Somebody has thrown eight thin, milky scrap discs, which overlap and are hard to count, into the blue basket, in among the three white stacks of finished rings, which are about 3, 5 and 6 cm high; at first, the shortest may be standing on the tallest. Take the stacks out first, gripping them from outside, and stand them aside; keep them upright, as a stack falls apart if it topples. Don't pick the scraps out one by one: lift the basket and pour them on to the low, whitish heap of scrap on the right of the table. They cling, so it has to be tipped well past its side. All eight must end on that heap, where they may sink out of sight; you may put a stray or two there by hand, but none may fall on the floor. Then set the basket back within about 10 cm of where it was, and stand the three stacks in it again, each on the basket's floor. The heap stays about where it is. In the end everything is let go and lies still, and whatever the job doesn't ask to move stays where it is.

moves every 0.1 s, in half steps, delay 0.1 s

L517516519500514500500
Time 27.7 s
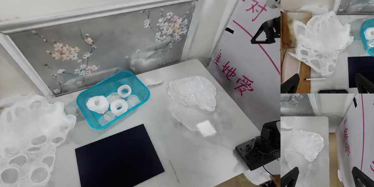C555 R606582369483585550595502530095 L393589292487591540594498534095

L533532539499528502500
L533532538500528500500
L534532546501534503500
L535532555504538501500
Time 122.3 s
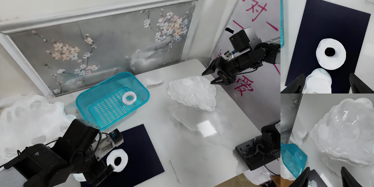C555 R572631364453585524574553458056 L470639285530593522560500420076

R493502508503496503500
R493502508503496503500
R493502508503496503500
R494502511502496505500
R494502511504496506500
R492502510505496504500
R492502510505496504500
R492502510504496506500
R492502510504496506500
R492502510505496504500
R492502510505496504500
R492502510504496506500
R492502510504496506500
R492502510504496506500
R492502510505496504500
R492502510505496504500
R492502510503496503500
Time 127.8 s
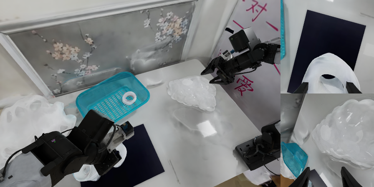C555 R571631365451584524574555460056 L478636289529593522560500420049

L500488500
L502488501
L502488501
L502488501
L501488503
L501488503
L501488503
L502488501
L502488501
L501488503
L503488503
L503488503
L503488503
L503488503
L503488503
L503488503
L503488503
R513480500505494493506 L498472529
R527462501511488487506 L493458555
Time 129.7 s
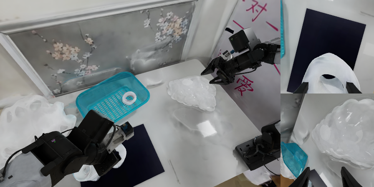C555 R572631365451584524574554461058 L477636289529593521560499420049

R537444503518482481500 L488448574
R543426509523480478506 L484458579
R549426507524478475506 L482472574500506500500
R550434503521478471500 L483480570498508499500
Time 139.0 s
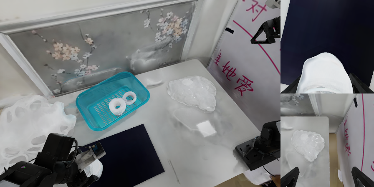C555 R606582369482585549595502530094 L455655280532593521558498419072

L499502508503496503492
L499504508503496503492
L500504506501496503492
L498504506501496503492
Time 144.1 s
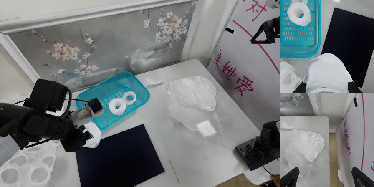C555 R606582369482585549595502530094 L456625305529593523561500421051

L504508582
L504508582
L504508582
L506512583
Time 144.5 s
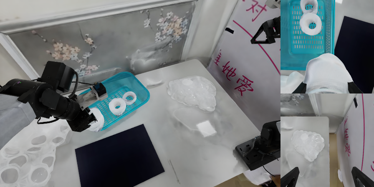C555 R606582369482585549595502530094 L457625319529593523561501421051

L504516582
L503520580
L502546560
L502570541
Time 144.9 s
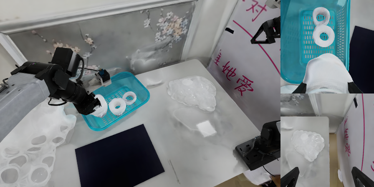C555 R606582369482585549595502530094 L458627333529593524561501421051

L503582527
L501594520
L502604511
L502600507
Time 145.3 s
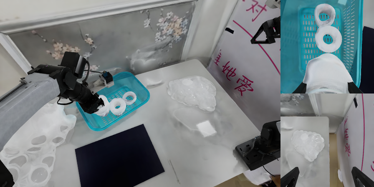C555 R606582369482585550595502530094 L459638336529593522561500421051

L503592510
L503586510
L504570508
L503558503
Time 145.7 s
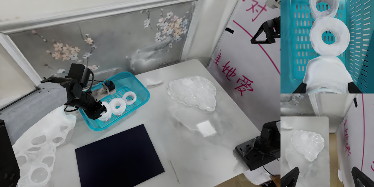C555 R606582369482585550595502530094 L459650336529593522561500421051

L501540503501502496528
L503530499501502498528
L502526494497502497517
L499528491
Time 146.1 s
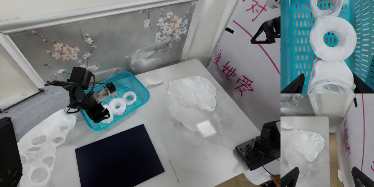C555 R606582369482585550595502530094 L459651338529592525561502421078

L500528487494502498500
L498528487494502498500
L497484486494502498500
L495440483494502500500
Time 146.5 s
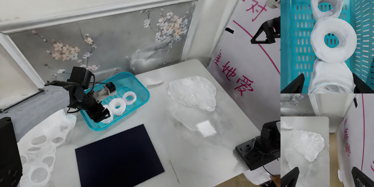C555 R606582369482585550595502530094 L459651338530592524561502420078

L487398476494502500500
L480366472
L460372439
L443396409494502498500
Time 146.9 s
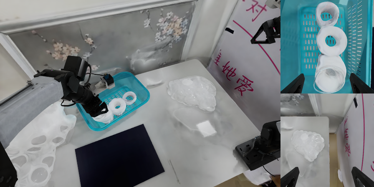C555 R606582369482585550595502530094 L458633337530592526561503421078

L439432397490504498500
L445458399487504500500
L457480408487506500500
L473496427487508500500
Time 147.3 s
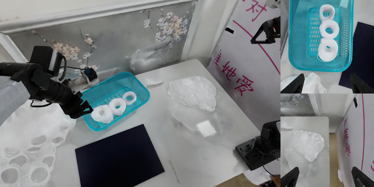C555 R606582369482585550595502530094 L448620326529592527562503422078

L476496438490508498500
L479496446490506498500
L480496448492504497500
L483496452492504497500
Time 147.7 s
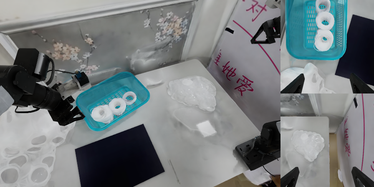C555 R606582369482585550595502530094 L444617319529592525562502421078

L488498457494506498500
L489500464494506498500
L491504467492504497500
L491504467492504497500
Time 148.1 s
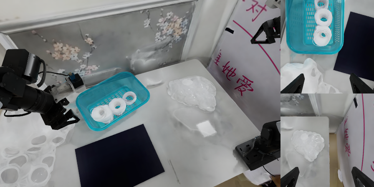C555 R606582369482585550595502530094 L442615316529592525561502421078

L490502469495504496500
L492502469495504496500
L497504473495504496500
L499508478495504496500
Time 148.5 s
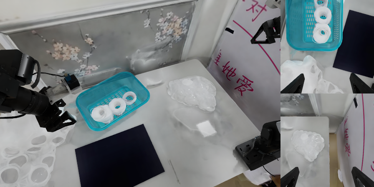C555 R606582369482585550595502530094 L440613314529592525561502421078

L502512482495504496500
L502512484494504498500
L502512484494502498500
L502512484494502498500
L501512485495502496500
L501512485495502496500
L501512485
L501512485
L501512485
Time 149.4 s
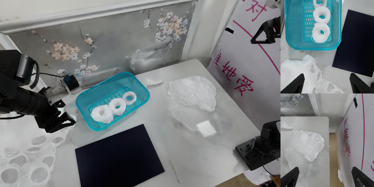C555 R606582369482585550595502530094 L441614313530593524561501420078

L500508487
L501502492
L502500494
hold
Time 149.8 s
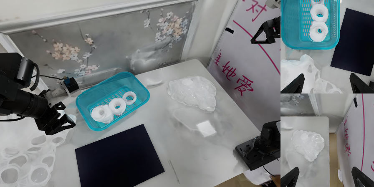C555 R606582369482585550595502530094 L441615312531593522560499420078

hold
hold
hold
hold
hold
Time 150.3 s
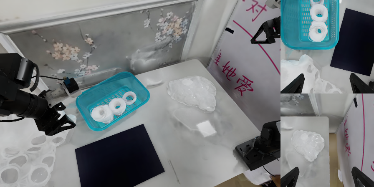C555 R606582369482585550595502530094 L441615312531593522560499420078

hold
hold
hold
hold
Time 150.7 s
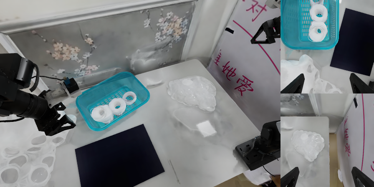C555 R606582369482585550595502530094 L441615311531592522560499420078

hold
hold
hold
hold
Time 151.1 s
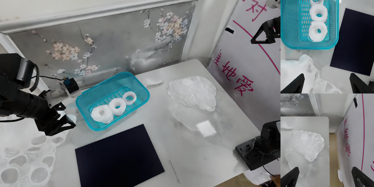C555 R606582369482585550595502530094 L441615311531593522560499420078

done
